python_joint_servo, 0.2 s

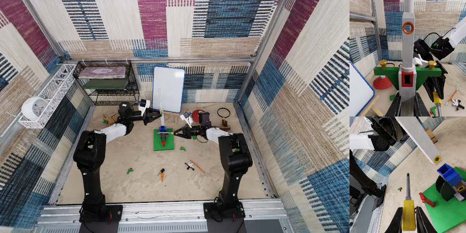R joints 10 110 65 0 -76 0, 372 -74 147, 0 99 -17, 72 -12 -69, 16. L joints -16 120 80 44 71 -3, 448 15 234, 6 -100 2, -100 -6 1, 18. Camera -107 -65 902, 62 -1 -78, -2 -100 -1
right.servo_j([0.182, 1.915, 1.138, -0.001, -1.319, -0.007])
right.gripper.move(0.016)
left.servo_j([-0.274, 2.098, 1.397, 0.766, 1.231, -0.050])
left.gripper.move(0.018)

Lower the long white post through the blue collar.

right.gripper.move(0.000)
left.servo_j([-0.268, 2.145, 1.370, 0.844, 1.242, -0.050])
left.gripper.move(0.000)
